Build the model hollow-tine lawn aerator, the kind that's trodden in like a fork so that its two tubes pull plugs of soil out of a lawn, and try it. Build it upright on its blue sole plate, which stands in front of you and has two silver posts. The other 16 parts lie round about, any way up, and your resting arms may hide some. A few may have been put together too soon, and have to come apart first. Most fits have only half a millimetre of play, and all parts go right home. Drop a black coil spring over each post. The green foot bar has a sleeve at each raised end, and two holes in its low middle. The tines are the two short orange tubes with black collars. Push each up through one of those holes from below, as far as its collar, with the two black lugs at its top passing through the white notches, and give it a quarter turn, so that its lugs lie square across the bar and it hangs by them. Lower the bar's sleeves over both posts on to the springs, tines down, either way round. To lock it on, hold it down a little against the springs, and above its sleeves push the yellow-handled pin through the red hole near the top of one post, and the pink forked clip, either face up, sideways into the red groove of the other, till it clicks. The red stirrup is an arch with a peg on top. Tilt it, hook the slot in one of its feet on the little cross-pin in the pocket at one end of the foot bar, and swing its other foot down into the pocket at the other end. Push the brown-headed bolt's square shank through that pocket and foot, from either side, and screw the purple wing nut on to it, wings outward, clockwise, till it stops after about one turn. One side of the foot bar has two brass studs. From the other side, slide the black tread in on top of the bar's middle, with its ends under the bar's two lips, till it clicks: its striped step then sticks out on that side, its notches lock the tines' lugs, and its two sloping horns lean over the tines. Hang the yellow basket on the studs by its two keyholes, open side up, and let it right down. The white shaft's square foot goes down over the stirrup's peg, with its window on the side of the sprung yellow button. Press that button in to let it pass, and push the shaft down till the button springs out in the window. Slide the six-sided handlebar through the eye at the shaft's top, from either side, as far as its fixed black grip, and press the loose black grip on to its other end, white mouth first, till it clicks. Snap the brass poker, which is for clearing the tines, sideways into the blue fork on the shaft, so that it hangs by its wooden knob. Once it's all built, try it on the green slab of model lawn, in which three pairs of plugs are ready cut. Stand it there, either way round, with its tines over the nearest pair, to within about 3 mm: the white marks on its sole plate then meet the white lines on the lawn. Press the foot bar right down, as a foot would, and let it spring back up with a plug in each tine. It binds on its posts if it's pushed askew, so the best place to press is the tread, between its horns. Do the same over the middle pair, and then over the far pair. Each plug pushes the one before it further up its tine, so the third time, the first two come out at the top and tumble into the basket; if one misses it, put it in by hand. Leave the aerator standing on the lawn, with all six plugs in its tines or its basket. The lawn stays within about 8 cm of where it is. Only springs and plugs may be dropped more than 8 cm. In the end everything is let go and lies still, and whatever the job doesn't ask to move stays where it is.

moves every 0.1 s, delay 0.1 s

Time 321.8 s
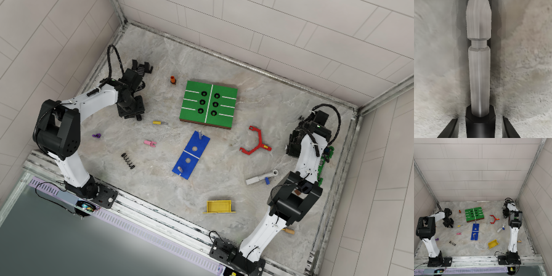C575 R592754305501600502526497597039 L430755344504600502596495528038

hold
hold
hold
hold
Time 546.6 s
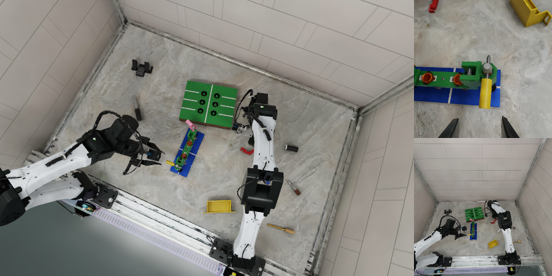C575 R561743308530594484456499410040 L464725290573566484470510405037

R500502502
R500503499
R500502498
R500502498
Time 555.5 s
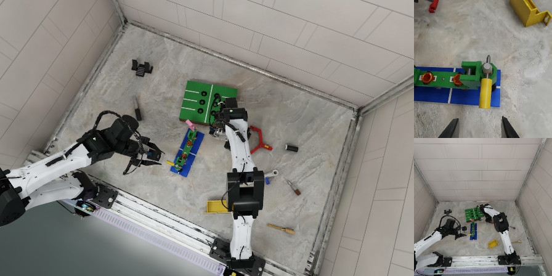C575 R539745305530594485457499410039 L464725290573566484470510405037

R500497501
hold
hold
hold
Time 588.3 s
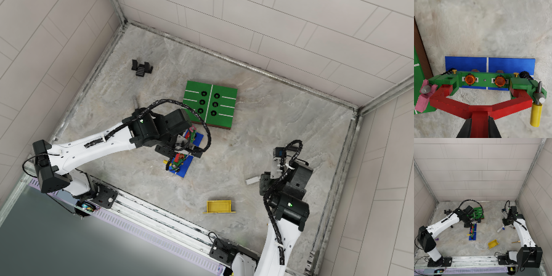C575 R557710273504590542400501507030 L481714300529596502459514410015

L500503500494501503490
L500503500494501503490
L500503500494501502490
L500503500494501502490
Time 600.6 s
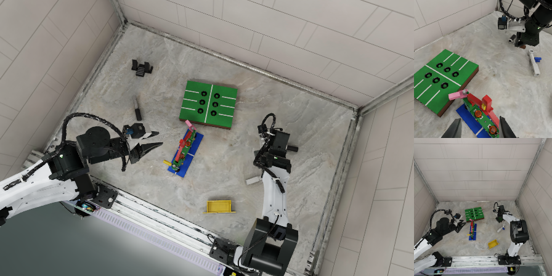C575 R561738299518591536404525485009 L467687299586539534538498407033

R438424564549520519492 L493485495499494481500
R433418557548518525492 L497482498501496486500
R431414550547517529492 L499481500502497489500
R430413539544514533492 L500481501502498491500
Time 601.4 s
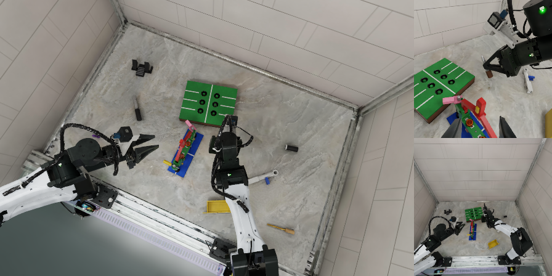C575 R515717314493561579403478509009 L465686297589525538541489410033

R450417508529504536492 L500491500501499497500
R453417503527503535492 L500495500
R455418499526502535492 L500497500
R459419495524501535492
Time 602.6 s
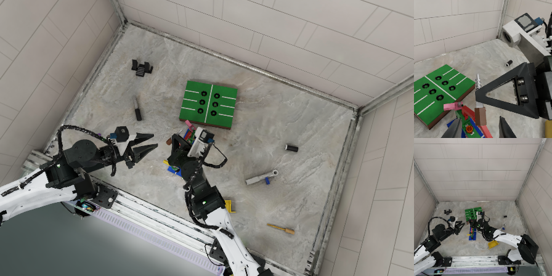C575 R478693303458526587440420494009 L465683298589522539542489410033

R501450503515503511492
R502451503514503510492
R502451503514503509492
R501454503513503508492 L500502500
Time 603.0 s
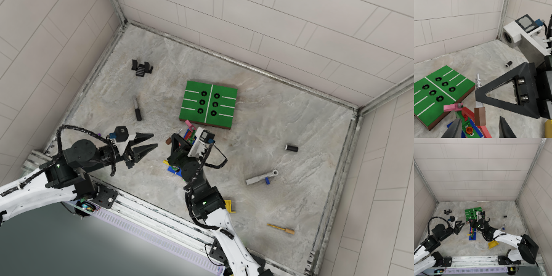C575 R478692303458523588442419493009 L465683298589521539542489410033

R501461503512502507492
R499471504509501505492
R500482503506501503492
R500492502
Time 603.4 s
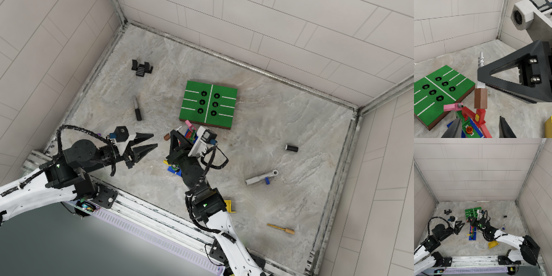C575 R478682304459512590446417486009 L465683298589522539542489410033

hold
hold
R499503500
R499504500
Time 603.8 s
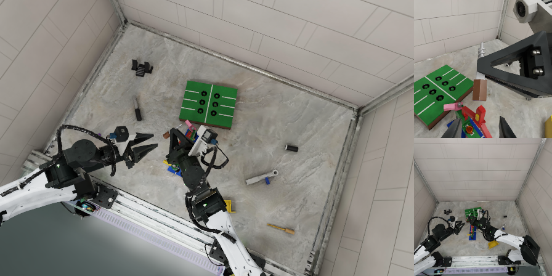C575 R479680304459509591448416485009 L465683298589522539542489410033

R499504500
R499503500
R499503500
R499503500
R500503500
R500503500
R500503500 L507495502502502497500
R500503500 L513490505504503494500
R500503500 L518492508504503495500
R500503500 L519494511504502495500
R500502500 L517496510504501497500
L514495507504501497500
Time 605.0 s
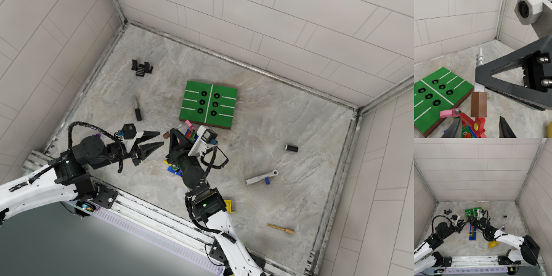C575 R478680304459509591447416485009 L470685300590522538541489409033

L511491505504501496500
L511493504503501497500
L509493503503501497500
L506491502503501497500
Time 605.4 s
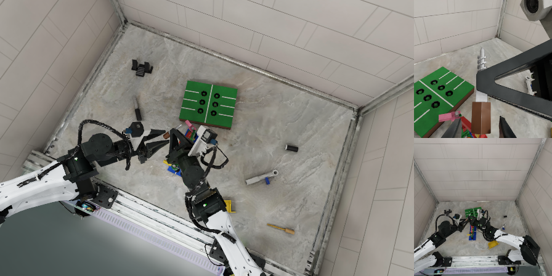C575 R478681304459510591447416485009 L474687302590523538541489409033

L503489500503501496500
L502489500503501496500
L502490500503501496500
L502491500502501497500
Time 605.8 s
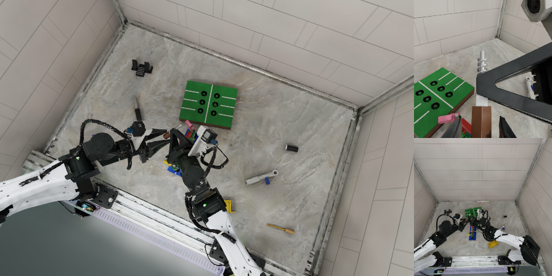C575 R478681304459510591447416485009 L474687302590522538541490409033

L501493499502501498500
L501495499
L501497500
L500498500
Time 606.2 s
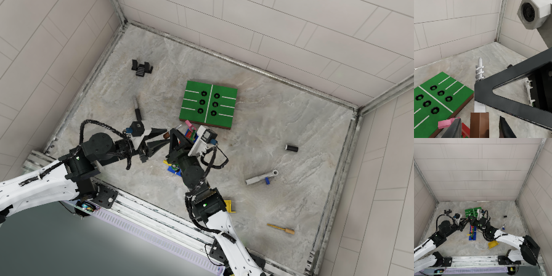C575 R478681304459510591447416485009 L475685302591520537540490409033

hold
hold
hold
L500501500500500500466
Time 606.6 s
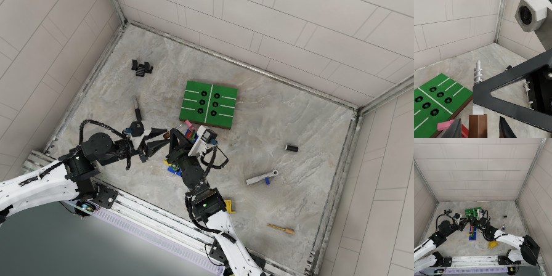C575 R478681304459510591447417485009 L475685302591519537539491408033

L500501500500500500466
L500501500500500500485
L500501499500500500486
L500501499500500500486
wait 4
R500500500500500500518
R500500500500500500518
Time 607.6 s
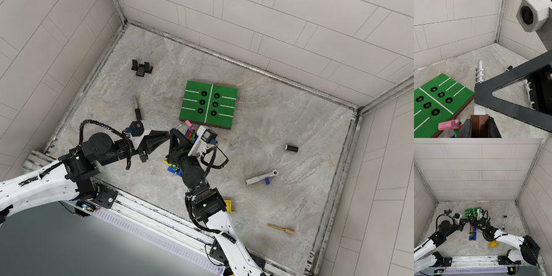C575 R478681304459510591447417485010 L475685302591519537540491409015

R500500500500500500514
hold
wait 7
R504500490
R508499481501499500500
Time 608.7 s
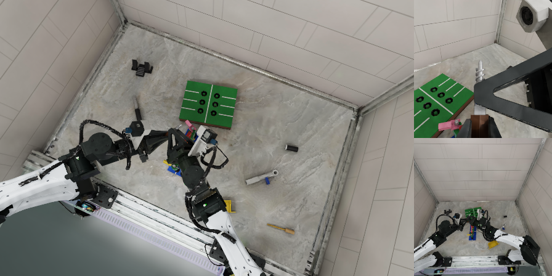C575 R478681304459510591447417485026 L475685302591519538540491409015

R507508472505493488500
R505518466507486477500
R503533476507483467511 L500518500504506513490
R504546486506482462511 L501536499508512526490
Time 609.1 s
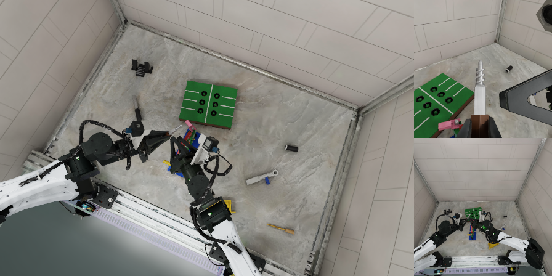C575 R480682297454510588439424477028 L475685302591519537539491409015

R505551492505482462512 L503543508508515533490
R504552491504481464506 L504541517507516535490
R502550489503480467509 L501533517505517531490
R502548486504479470506 L498530513504518528490
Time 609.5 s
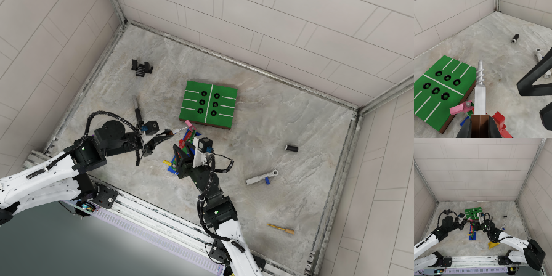C575 R483694296447522582422450463043 L476695307586542531530508405015

R503546484504478472509 L494529506501519525490
R503545482505478474506 L492528504499519523490
R503542481505477476508 L490527502496520521490
R503540480505477478505 L489525501495521519490
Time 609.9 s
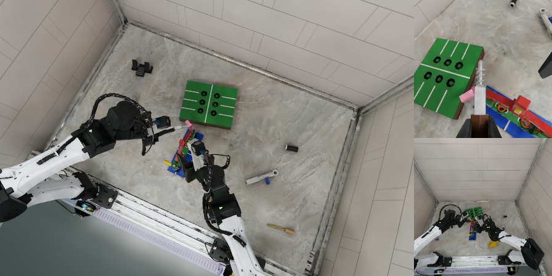C575 R484705293440534572420475446053 L475702313578560521514516402015

R502538479506476481508 L487523499493522517490
R500538477506474483506 L485522497491523515490
R496540477504473485505 L485520496489525512490
R492540478503473488500 L484519496488526509490
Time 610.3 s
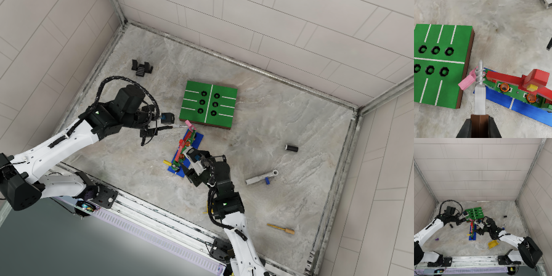C575 R486714290433541562430494428062 L472708317570572506494514401015

R489539479501474491500 L487524505489525504490
R488535481500476494500 L489528514489522500490
R491529484499481497500 L492535513491518498490
R493523488498486499500 L495538508492514497490
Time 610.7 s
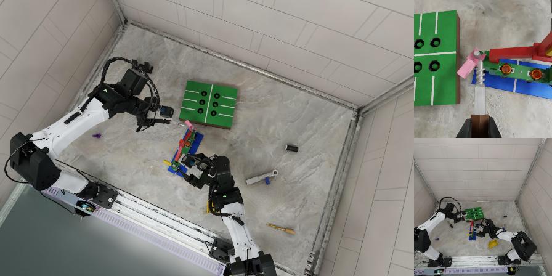C575 R483726286425549545449501414064 L469716324565575489475507403015

R496512493498491500500 L497537497493512495490
R497504495499494501500 L498536494494510494490
R498499497499497501500 L500535488491507497490
R499499496498498502500 L503531485489503499490
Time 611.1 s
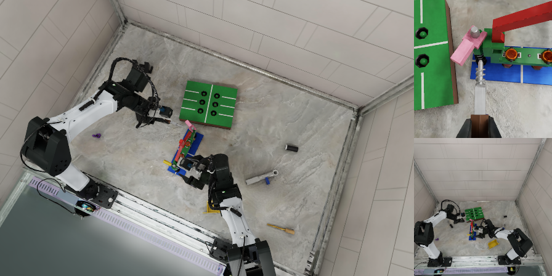C575 R482731284423550539456502410064 L467728326565573481466506406015

R499500496497498502500 L509519482490503500490
R499500496497499502500 L511511480491503500490
R500501496 L510505482492503500490
R500502497 L505505484491501500490
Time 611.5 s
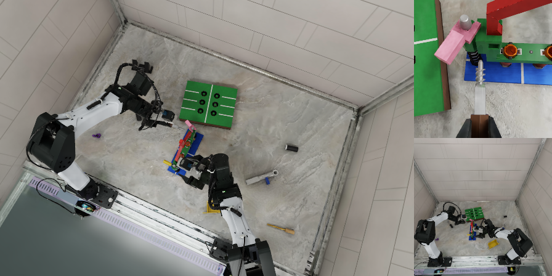C575 R482730284422549538457502410064 L469733325565573479463505407015

R500501498 L500506488491500501490
R500501498 L499506488490500501490
R501501499 L499505488490500501490
R501501499 L498505488490500501490
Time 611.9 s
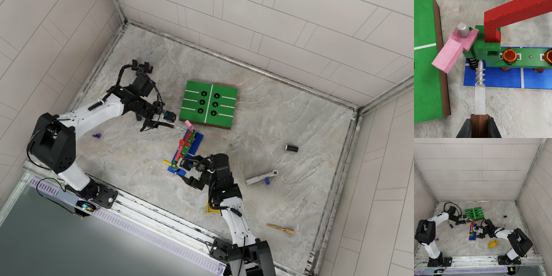C575 R482730283421549537458500409064 L471733324565572478463506407015

L498505489491500501490
L498504491493500501490
L498502494496500501490
L499501496
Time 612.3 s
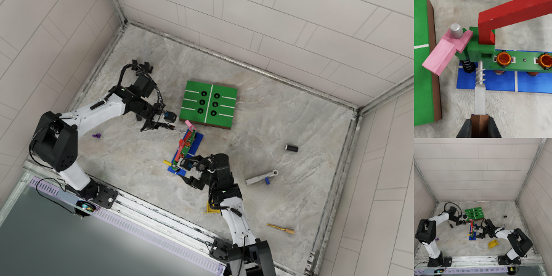C575 R482730283421549537457500410064 L471734322565571474463500407015

L499501498
hold
hold
hold
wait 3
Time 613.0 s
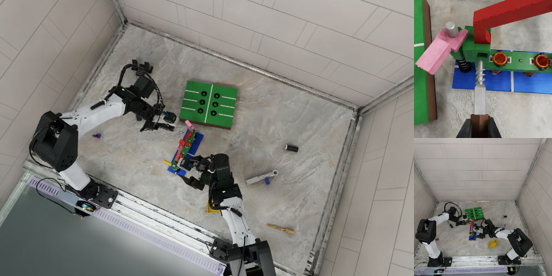C575 R482731283421550537457499410064 L470734321565571473463498407015

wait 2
R495500506502501500500
R490500512504502500500
R484505513503501500500
R481511513
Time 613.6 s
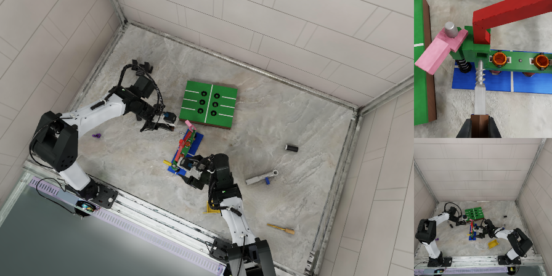C575 R481731284421549538457500410064 L470734321565571473463498407015

R482510512
R485505513503501500500
R487501513503501500500
R488501512503500500500
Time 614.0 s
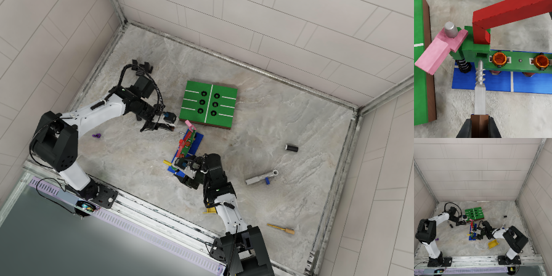C575 R476736284421550536457498410064 L470734321565571473463498407015

R490500511
R493498509
R495497509
R496496509
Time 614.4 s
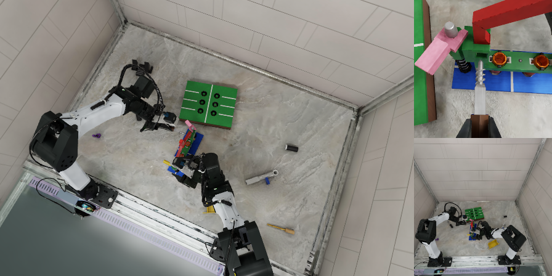C575 R475737285421550535458498409064 L470734321565571473463498407015

R496497508
R496497508
R496497507
R498499504
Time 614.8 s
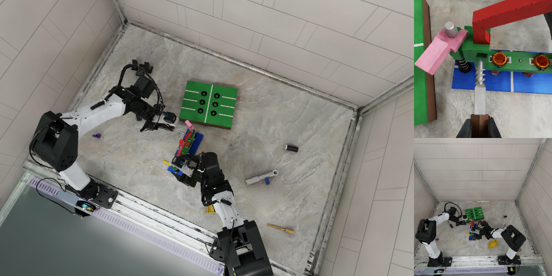C575 R474736287421549537458500409064 L470734321565571473463498407015

R499500502
hold
hold
R500500500499500500460
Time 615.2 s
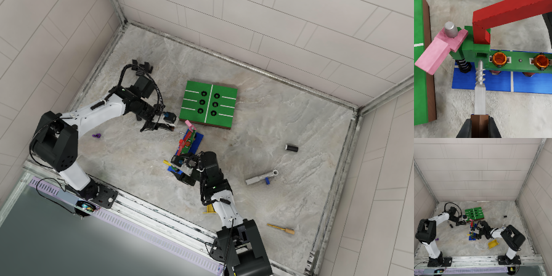C575 R474736287421549537457501410064 L470734321565571473463498407015

R500500500499500500460
R500500500499500500460
R500500499500500500460
R500500499500500500460
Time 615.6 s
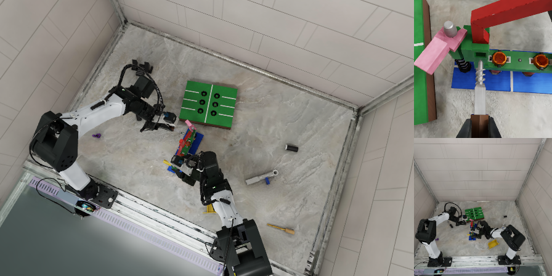C575 R474736287421549537457500410047 L470734321565571473463498407015

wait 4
L503499499496501500490
L506498498491501500490
L508498499492501500490
L510498498494502499490
L508497496496502498490
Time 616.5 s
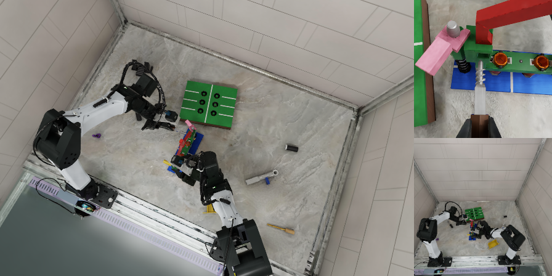C575 R474736287421549537457500410047 L471735322564571470463495407015

L507496497496502498490
L507496499497501497490
L507496499497501497490
L507497499497501497490
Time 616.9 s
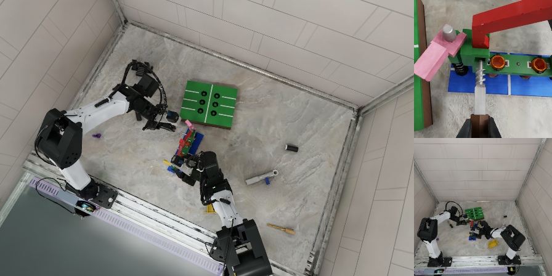C575 R474736287421549537457500410047 L472735321563571469462493408015

L507497500498501497490
L508497500498501497490
L509497499498502497490
L509497500498502497490
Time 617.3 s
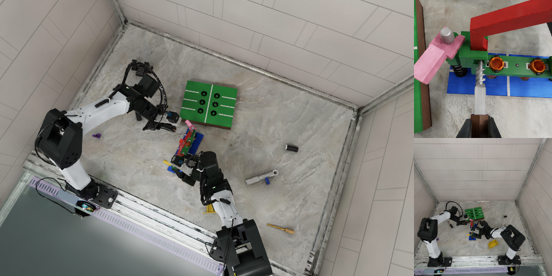C575 R474736287421549537457500410047 L472734320563571468461493408015

L508497500498501498490
L507497501498501498490
L506497501498501498490
L506497501498501498490
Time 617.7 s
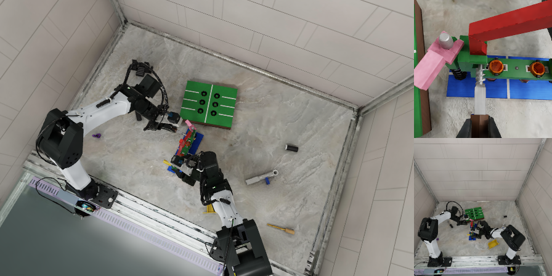C575 R474736287421549537457500410047 L473734320563571468460494408015

L505498501498500498490
L504498500
L502498499
L502498500
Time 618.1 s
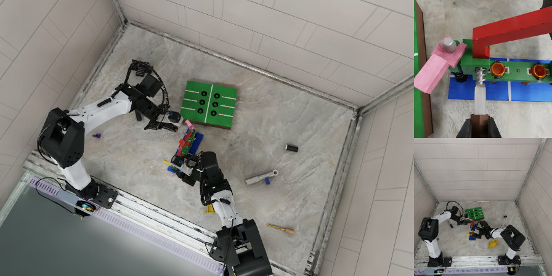C575 R474736287421549537457500410047 L474734320564570467460493409015

hold
hold
hold
hold
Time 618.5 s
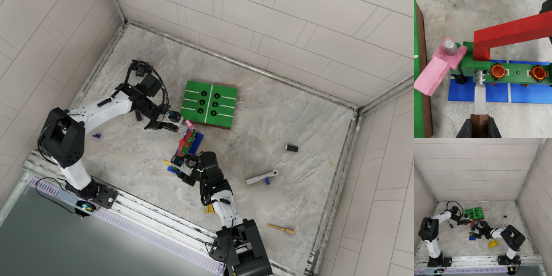C575 R474736287421549537457500410047 L474734320564569466460493409015

L501500500
L502499500
L503499499500501500490
L504499499
L506499499
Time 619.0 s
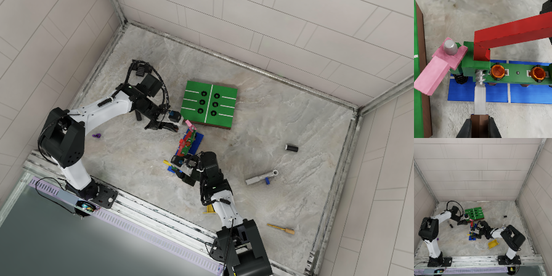C575 R474736287421549538457500410047 L474734320564569466460492409015

L509499499501500498490
L509499498
L508500497
L506500497
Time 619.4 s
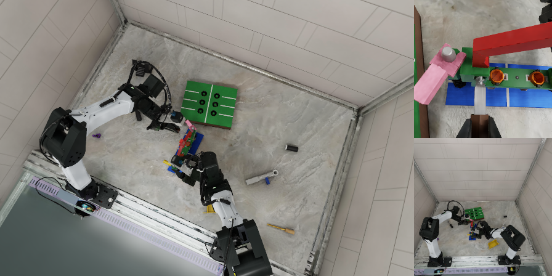C575 R474736287421549538457500410047 L476734319563569465460491409015

L504500498
L502500499
hold
hold
